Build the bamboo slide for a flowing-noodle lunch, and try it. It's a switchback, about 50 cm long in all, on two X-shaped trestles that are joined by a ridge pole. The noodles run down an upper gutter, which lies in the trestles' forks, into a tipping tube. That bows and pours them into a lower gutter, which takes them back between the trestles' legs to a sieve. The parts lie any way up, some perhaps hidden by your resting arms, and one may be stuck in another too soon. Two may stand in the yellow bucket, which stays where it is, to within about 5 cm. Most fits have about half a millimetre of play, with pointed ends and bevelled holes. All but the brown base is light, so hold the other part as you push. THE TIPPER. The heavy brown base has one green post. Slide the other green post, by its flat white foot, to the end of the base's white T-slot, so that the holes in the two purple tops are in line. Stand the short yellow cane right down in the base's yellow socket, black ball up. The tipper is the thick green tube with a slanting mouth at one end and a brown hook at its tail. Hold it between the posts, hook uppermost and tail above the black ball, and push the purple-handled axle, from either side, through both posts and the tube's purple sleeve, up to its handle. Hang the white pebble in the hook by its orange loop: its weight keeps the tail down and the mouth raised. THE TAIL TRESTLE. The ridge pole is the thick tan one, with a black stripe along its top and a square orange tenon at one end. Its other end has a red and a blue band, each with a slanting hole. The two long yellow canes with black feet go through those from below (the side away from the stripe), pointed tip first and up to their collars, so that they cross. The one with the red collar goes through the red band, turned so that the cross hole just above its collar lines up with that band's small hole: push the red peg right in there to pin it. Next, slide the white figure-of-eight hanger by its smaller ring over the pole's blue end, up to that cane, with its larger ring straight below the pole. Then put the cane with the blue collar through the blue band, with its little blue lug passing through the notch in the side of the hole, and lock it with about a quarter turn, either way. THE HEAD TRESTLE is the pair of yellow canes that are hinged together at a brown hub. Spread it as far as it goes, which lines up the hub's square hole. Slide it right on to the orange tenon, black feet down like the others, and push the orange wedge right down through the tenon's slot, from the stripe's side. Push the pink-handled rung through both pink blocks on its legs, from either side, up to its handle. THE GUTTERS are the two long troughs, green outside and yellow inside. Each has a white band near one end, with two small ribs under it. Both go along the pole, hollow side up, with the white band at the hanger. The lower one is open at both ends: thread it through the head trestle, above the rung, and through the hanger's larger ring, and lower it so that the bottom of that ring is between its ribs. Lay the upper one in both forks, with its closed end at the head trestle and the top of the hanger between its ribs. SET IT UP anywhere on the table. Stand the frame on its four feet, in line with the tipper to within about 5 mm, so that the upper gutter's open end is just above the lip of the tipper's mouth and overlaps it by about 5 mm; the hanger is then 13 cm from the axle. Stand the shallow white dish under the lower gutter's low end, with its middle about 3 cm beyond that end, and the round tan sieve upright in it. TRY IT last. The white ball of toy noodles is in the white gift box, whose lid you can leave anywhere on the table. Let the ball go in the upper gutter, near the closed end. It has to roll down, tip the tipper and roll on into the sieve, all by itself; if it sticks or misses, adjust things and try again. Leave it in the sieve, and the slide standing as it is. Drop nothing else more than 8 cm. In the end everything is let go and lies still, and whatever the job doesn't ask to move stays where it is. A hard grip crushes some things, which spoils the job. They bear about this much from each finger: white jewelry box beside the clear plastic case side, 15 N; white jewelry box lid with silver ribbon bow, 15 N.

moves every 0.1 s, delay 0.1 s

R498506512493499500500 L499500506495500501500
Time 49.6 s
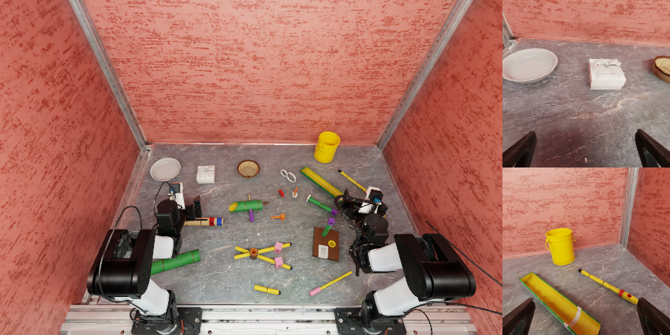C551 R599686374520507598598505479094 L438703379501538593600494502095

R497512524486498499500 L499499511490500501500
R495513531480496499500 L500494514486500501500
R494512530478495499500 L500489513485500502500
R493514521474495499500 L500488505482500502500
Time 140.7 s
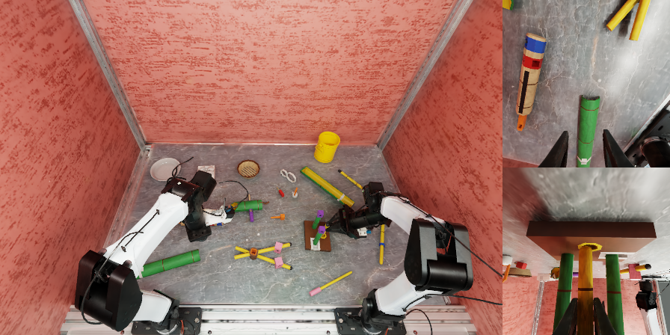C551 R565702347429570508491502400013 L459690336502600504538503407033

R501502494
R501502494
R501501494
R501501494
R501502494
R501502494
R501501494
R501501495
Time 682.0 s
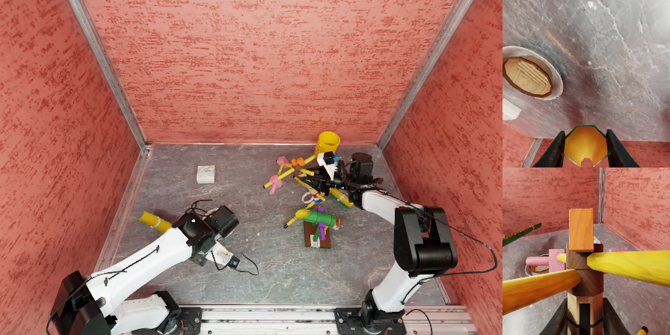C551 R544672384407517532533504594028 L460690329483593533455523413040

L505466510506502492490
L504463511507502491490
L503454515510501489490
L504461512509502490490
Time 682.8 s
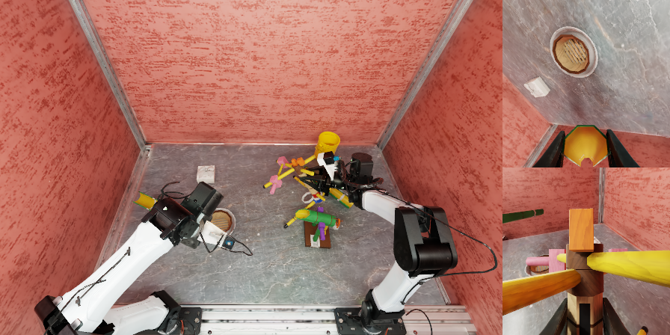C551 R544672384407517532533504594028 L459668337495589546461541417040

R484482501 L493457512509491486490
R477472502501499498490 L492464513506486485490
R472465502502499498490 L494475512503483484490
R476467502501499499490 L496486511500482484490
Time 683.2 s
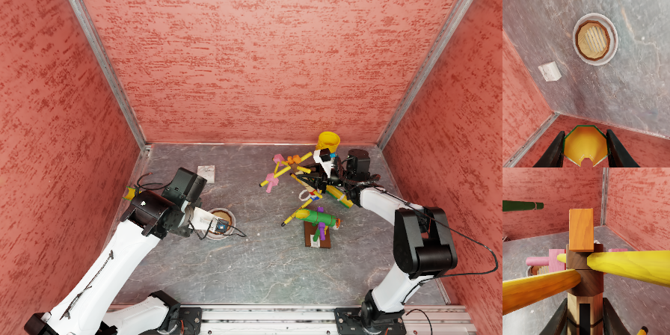C551 R539667384406517530530502595028 L455659340497586551475549416040

R481474503 L497491512499480484490
R484482503497501499490 L497490513500479484490
R484485502496501499490 L496488513501479483490
R481480496497499499490 L495487513502479483490
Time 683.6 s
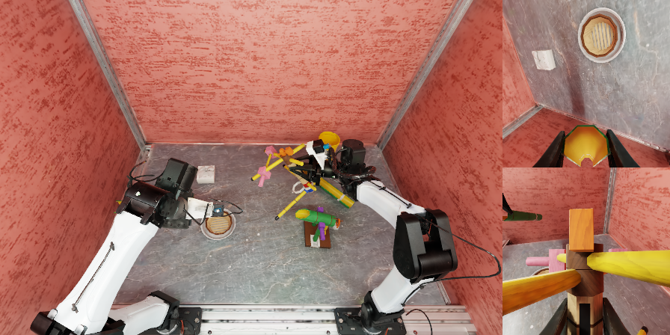C551 R532658384405516527528498596028 L451658343496588547498547412040

R479476491498498499490 L495487513502478483490
R478472483499497500490 L496487513502479484490
R478470476500497500490 L496487514502480484490
R484476480499498500490 L499489511502485487490
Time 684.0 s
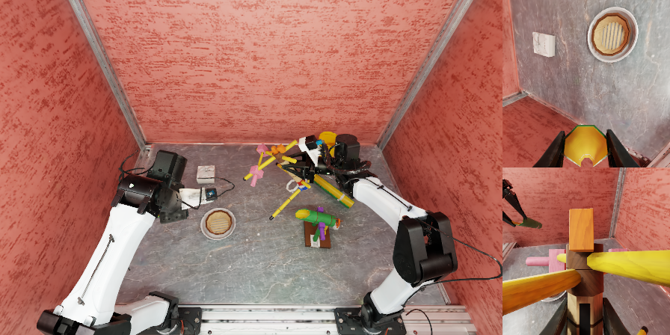C551 R525651381404517523523498597028 L446657346496589545523544413040

R485479478499497501490 L499489511503486487490
R485482475498497501490 L499489511503486488490
R485486475498497500490 L498488511503486488490
R484489468498495500490 L497488512503485488490
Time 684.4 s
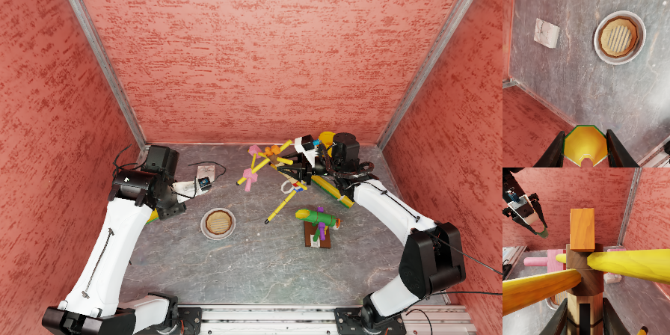C551 R518642371402514517516495599028 L443657348497590543542540419040

R485494465497495500490 L496488512503484487490
R487501469495496500490 L497489511503486488490
R488503467495495500490 L496489512504485488490
R489502466495495500490 L496489512504485488490
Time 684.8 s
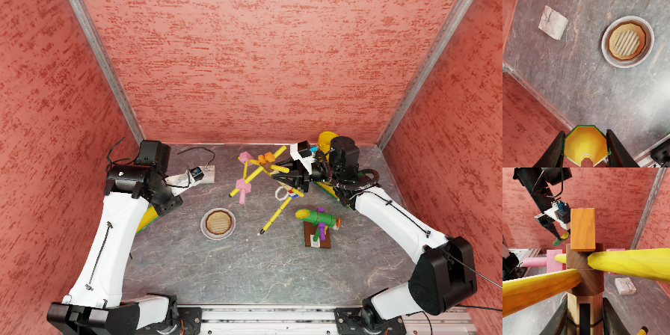C551 R514638360401513510509494599028 L440656349497591541556536425040

R490502469496496499490 L496488512504486489490
R491497466497496499490 L495488512504485489490
R491496465497496499490 L494488512504484488490
R494500472496497498490 L495488511504486489490
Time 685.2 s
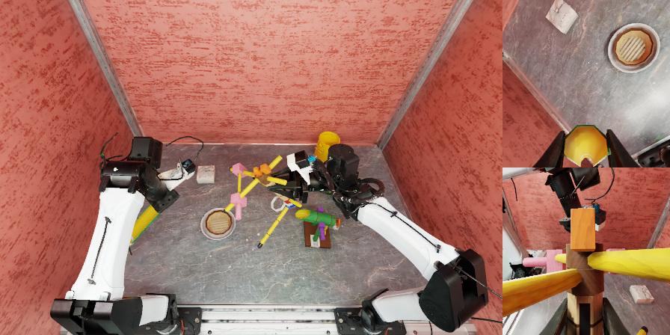C551 R510635347401511501501493600028 L436656351497591540571530436040

R492503477494499496490 L493488512504484488490
R491506481492500493490 L492488513504483487490
R487514491489503489490 L489488514504480486490
R486518500489505486490 L488488514504479486490
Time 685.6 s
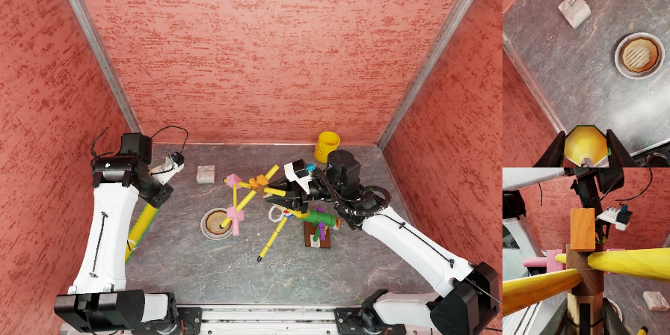C551 R507634339401513497496496600028 L432655352498592540582524448040

R486523513490509482490 L488488513504479485490
R485534521489510478490 L487488513504478485490
R487548522488510474490 L487489512504478485490
R491557519488510471490 L487490512504479485490
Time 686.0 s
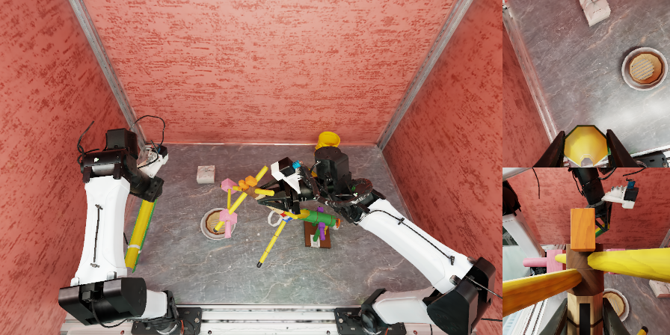C551 R503637340404526500501504600028 L426654354499592539594514469040

R496561512489508470490 L488493512503479485490
R500562507491507470490 L488495512502479485490
R503547504494504477490 L495495511503485489490
R505547502495503478490 L496500511502485489490
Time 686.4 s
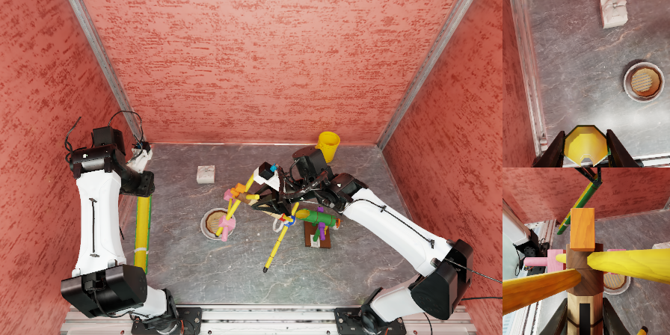C551 R501651342413550502509512599028 L421655355501593537599503490040

R506548500495502477490 L496503511501484488490
R506550499496501477490 L494511511498482486490
R506553497496500476490 L494518512495481486490
R505547499498499479490 L496522511494481485490
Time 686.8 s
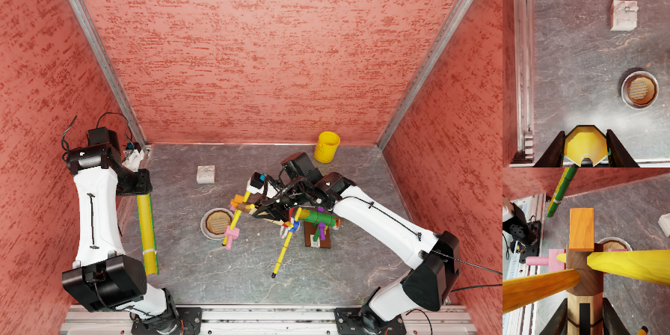C551 R502663342425566501513513598028 L418658356503594534600494507040

R501541500500498481490 L498524509494480485490
R498535502502497483490 L497525508493479485490
R497533502503496484490 L497524508493478486490
R497529503503497486490 L497524509493478486490
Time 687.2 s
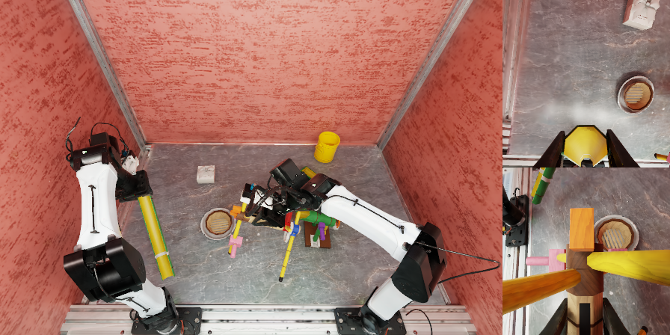C551 R502673342436577501513510599028 L417667356509597524595484527040

R497527503503498487490 L497525507493478487490
R497523504503498487490 L497525505492477487490
R496521504503498488490 L498526504491477487490
R496520504502499488490 L498525503491477487490
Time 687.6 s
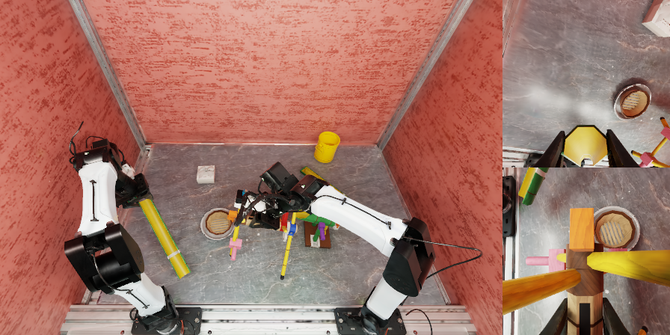C551 R500678342443582503511505599028 L415675356515598516585479549040

R497521503502499488490 L499526503491477487490
R499520502501499488490 L499525502491477488490
R500519501501499489490 L500525501490477488490
R503516500500500491490 L500524500490476488490
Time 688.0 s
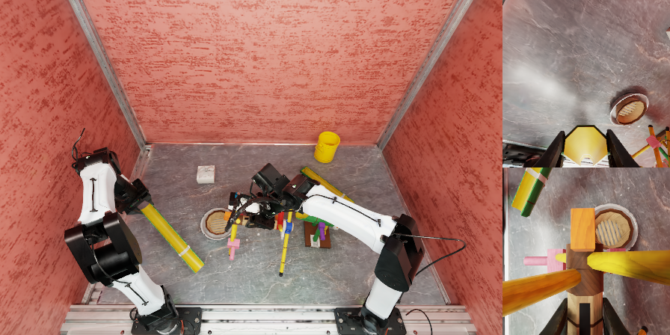C551 R498680344448585505510500599028 L414684354522597508570479568040

R504514499499500493490 L501525499489476488490
R504513499498500494490 L501524498489476488490
R504513499498500494490 L502524497488477488490
R504513499498500494490 L503523496488477489490
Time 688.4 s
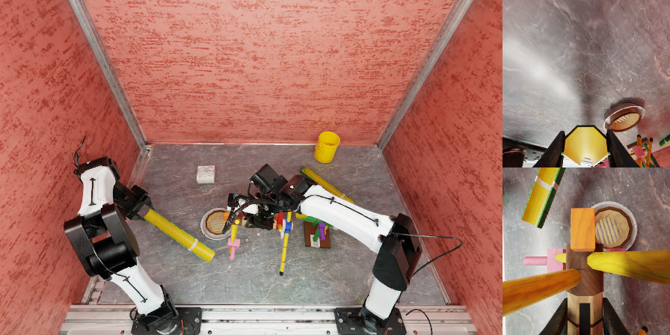C551 R497681344449586506510499599028 L413692353531595501549483586040

R504513499498500494490 L503523496487477489490
R503511498498499495490 L504521495487478490490
R502508498498499496490 L504520495488478490490
R501503499 L505513497491484492490
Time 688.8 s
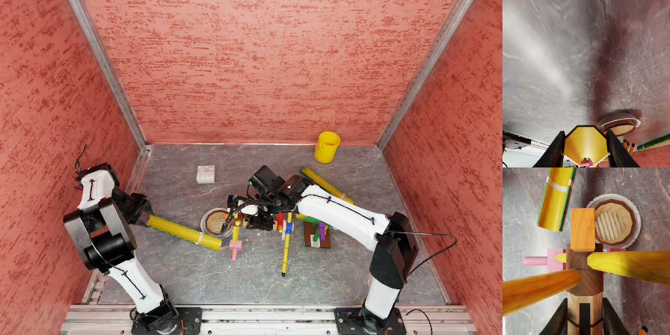C551 R499684344454588505510500599028 L413699350538592495529493595040

L506511497492485493490
L507510498493486493490
L507510496492487493490
L509508497494489493490
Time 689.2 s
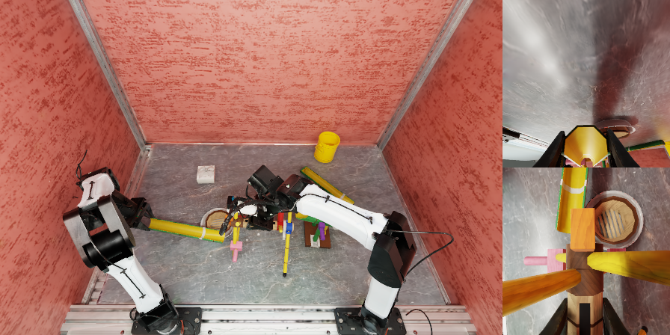C551 R499684344454589504510500600028 L414702349541591494519498598040

L511504499496492494490
L514502500497495495490
L515500501498496496490
L514499501499497496490
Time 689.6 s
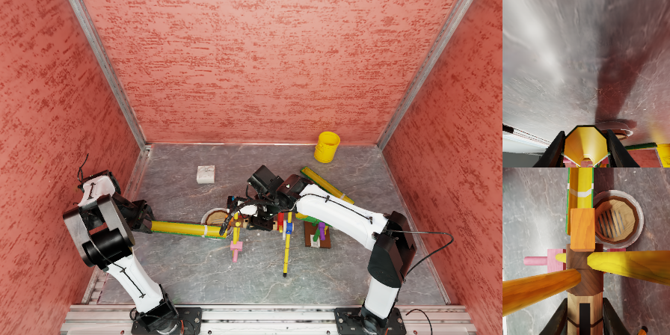C551 R499684344454589504510500600028 L415704348544590493512502599040

L513498501499497496490
L510496502500498497490
L508495502500498497490
L508495501500498497490
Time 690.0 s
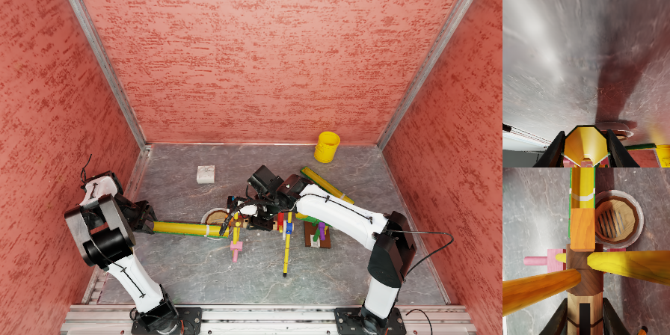C551 R499684344454589504510500600028 L417705348545589492512503599040

L508495501501498497490
L508495501501498497490
L507495501
L504495501
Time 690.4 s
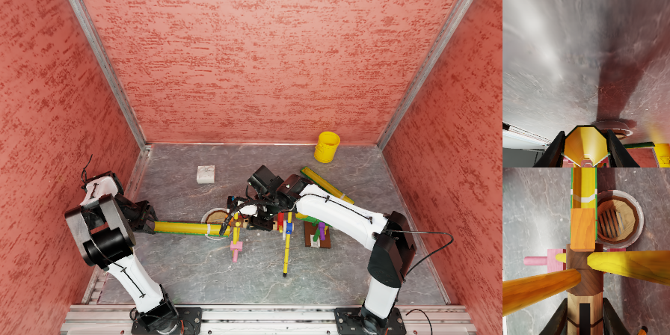C551 R499684344454589504510500600028 L418705348546588492510503599040

L502495501
L501496500
L500498499
hold
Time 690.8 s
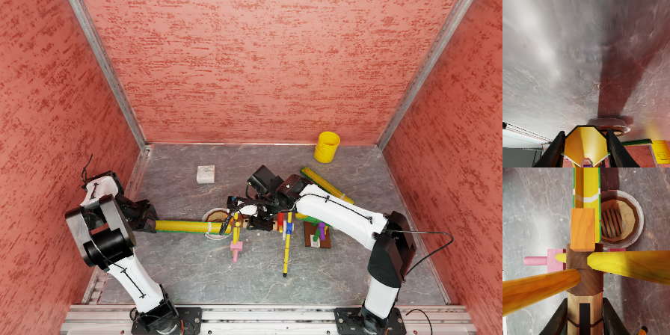C551 R499684344454589504510500600028 L418704349547588494510502600040

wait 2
L503500499
L506500499
L508499498
L507499499
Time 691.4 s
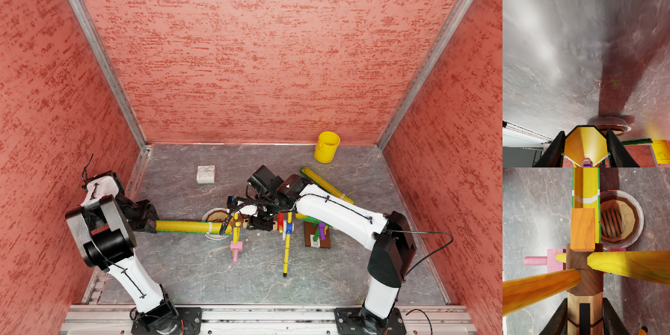C551 R499684344454589504510500600028 L420704348547588493510502599040

L505500501
L504501501
L505502501
L503501501
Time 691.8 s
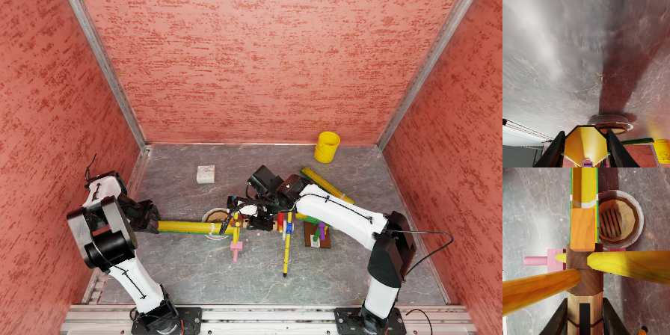C551 R499684344454589504510500600028 L422703347547588492510503599040

L501501503
L500501503
L499502503
L499502503
L499502503
L499501503
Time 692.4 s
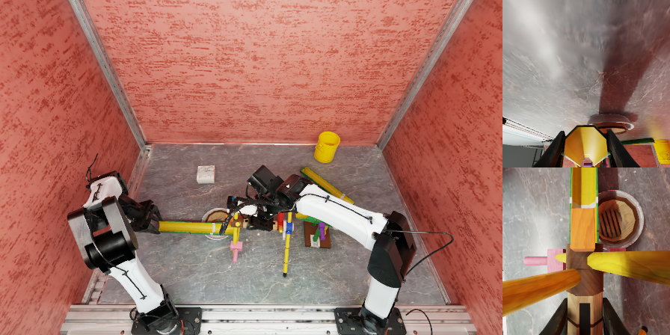C551 R499684344454589504510500600028 L422703347547588493510503599040

L500501502
hold
hold
hold
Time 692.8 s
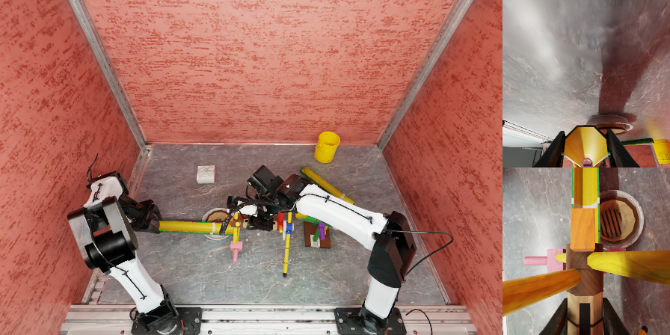C551 R499684344454589504510500600028 L422703348547588493510502600040

hold
L502500500
L504499500
L504499500
L502499500
L501500500
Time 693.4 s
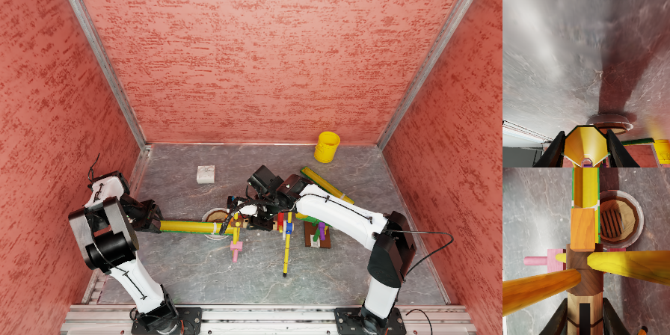C551 R499684344454589504510500600028 L423703348547588493510502599040

hold
L502500500
L503500500
L504500500
L505500499
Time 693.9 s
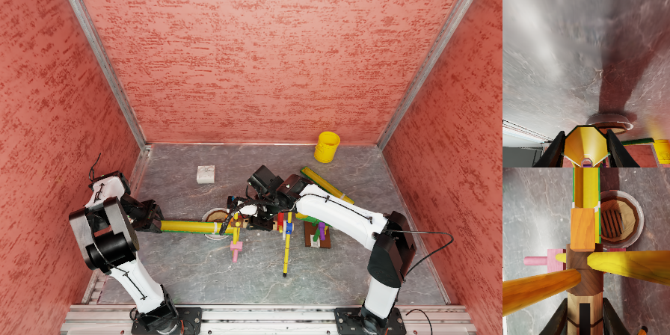C551 R499684344454589504510501600028 L424703348547588493510502599040

L504500500
L504499500
L504499500
L504500500
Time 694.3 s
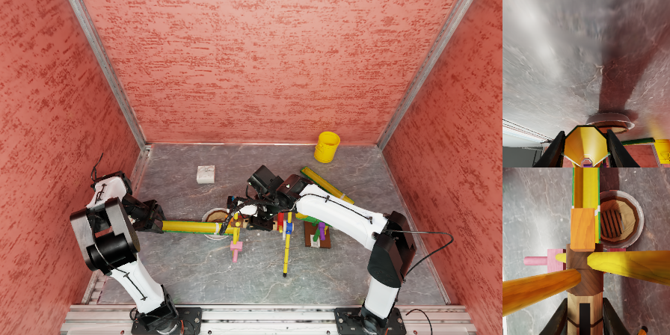C551 R499684344454589504510501600028 L425703348547588493510502599040

L504500500
L504500500
L504500500
L504500500
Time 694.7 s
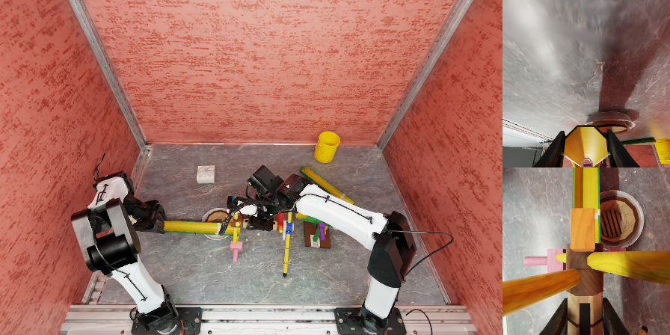C551 R499684344454589504510501600028 L427703348547588493510502599040

L502500501
hold
hold
hold
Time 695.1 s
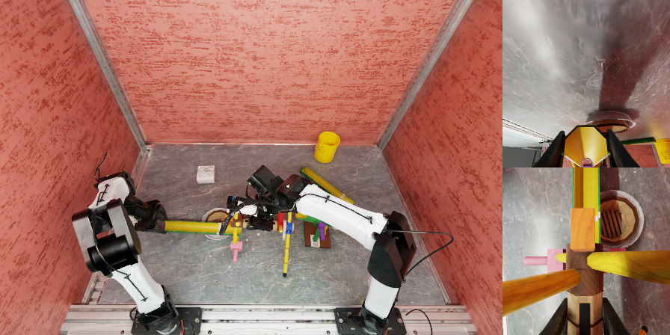C551 R499684344454589504510501600028 L427703348547588493510502599040

hold
L503500500
L506499499
L507499499
L508499499
L508499500
L508500500
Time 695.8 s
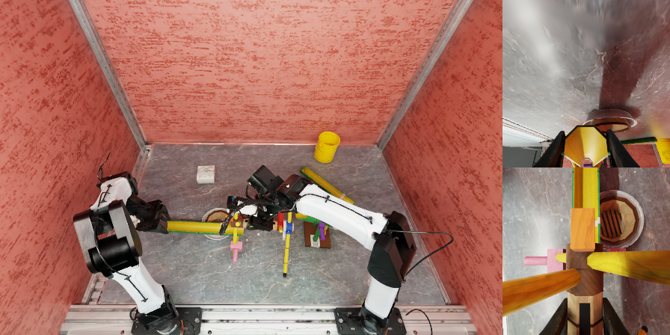C551 R499684344454589504510501600028 L430703347547588493510502599040

L508499500
L508499500
L507499500
L507500500
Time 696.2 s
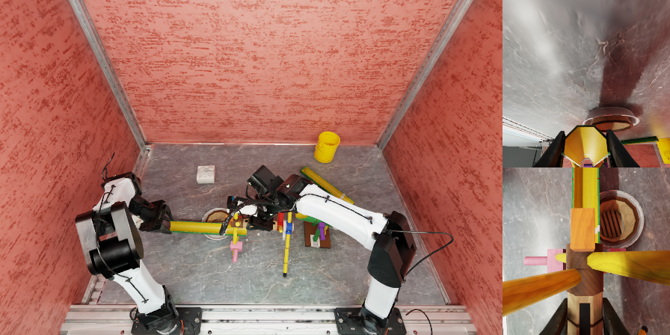C551 R499684344454589504510501600028 L433702347547588493510502599040

L508500500
L507500500
L508499500
L508499500
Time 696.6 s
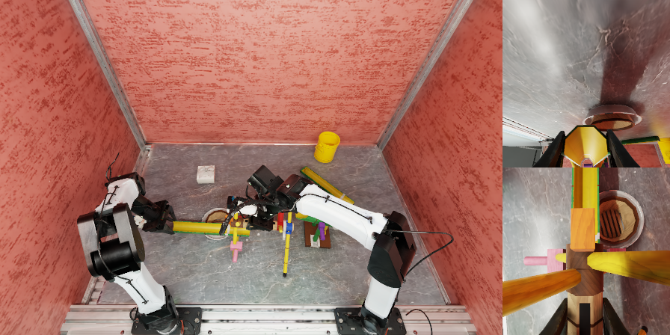C551 R499684344454589504510501600028 L435702347547588493510503599040

L507500500
L508500500
L508500500499500500490
L508499500
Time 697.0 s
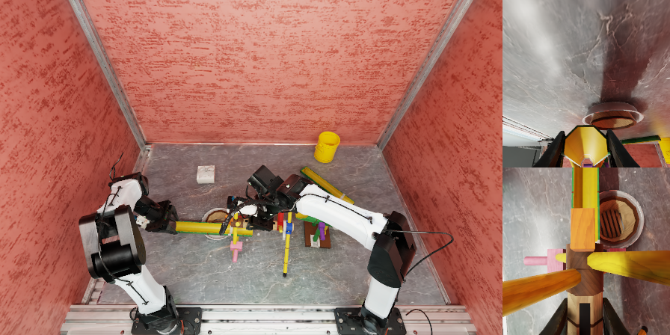C551 R499684344454589504510501600028 L438702347547588493510503599040

L508499500
L507499500
L507499500
L508500500
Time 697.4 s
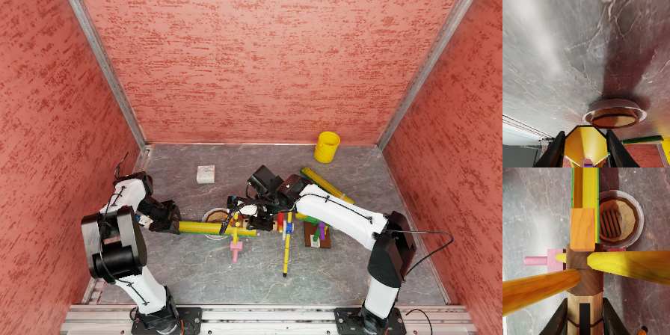C551 R499684344454589504510501600028 L440702347547588492511503599040

L508500500
L508500500
L507500500
L508500500
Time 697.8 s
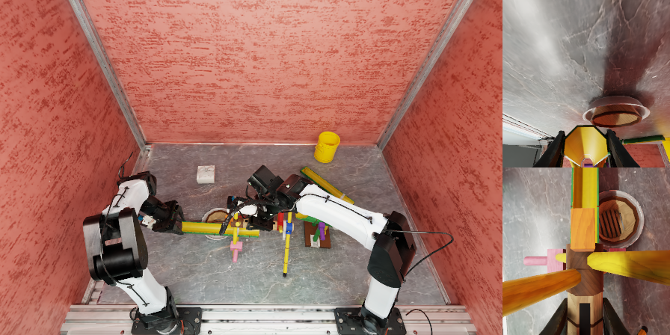C551 R499684344454589504510501600028 L443701346546588492511504599040

L507500500
L508499501
L508500501
L508500501
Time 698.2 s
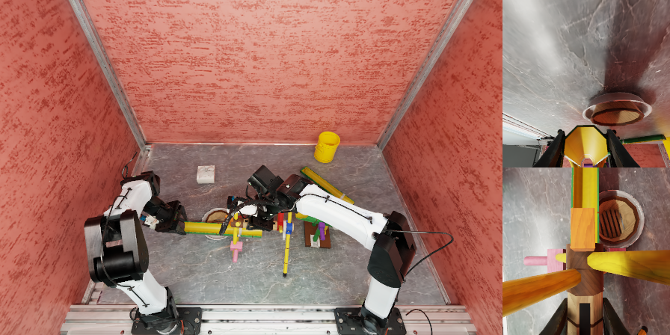C551 R499684344454589504510501600028 L446701346546588492511503599040

L508500500
L508500500
L507500500
L508500501
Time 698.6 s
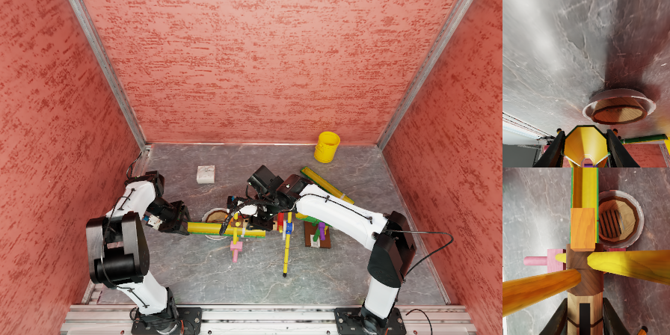C551 R499684344454589504510501600028 L448701346546588492511504599040

L508500501500499499490
L508500501
L508500501
L508499501
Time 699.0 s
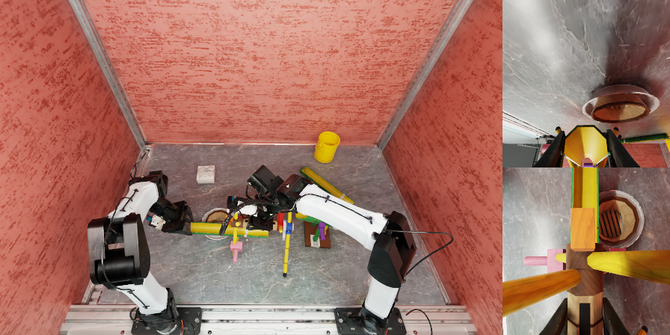C551 R499684344454589504510501600028 L451701345547588491511504599040

L508499501
L508499501
L508500501
L508500501
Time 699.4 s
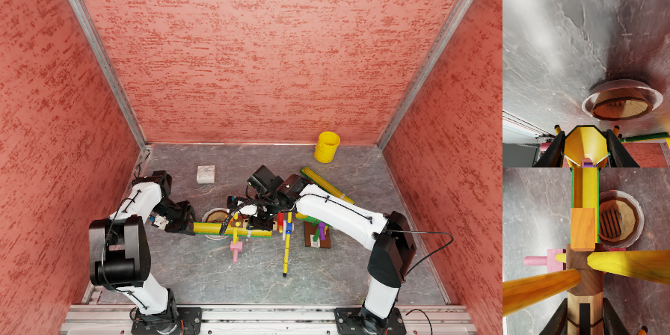C551 R499684344454589504510501600028 L454701345547588492511504599040

L508500501
L508500501
L508500501
L508500501
